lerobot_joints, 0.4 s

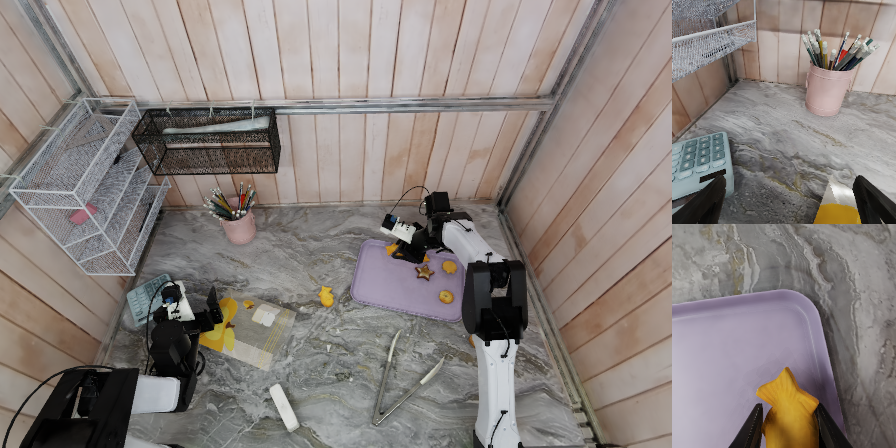R joints 2 137 113 -44 -30 -58, 536 -200 47, 29 52 -80, 90 -42 5, 36. L joints 0 89 13 65 -9 -5, 370 328 115, 97 15 -19, 16 -99 5, 93. Camera -61 -26 894, 64 0 -77, -2 -100 -2
{"right_j1.pos": 2.2, "right_j2.pos": 137.5, "right_j3.pos": 112.7, "right_j4.pos": -44.0, "right_j5.pos": -30.2, "right_j6.pos": -58.3, "right_grip.pos": 39, "left_j1.pos": -0.4, "left_j2.pos": 89.1, "left_j3.pos": 13.2, "left_j4.pos": 65.2, "left_j5.pos": -8.8, "left_j6.pos": -4.8, "left_grip.pos": 100}

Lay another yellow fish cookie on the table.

{"right_j1.pos": 2.2, "right_j2.pos": 134.7, "right_j3.pos": 112.7, "right_j4.pos": -44.2, "right_j5.pos": -30.1, "right_j6.pos": -58.3, "right_grip.pos": 36, "left_j1.pos": -0.4, "left_j2.pos": 89.1, "left_j3.pos": 13.2, "left_j4.pos": 65.2, "left_j5.pos": -8.8, "left_j6.pos": -4.8, "left_grip.pos": 100}
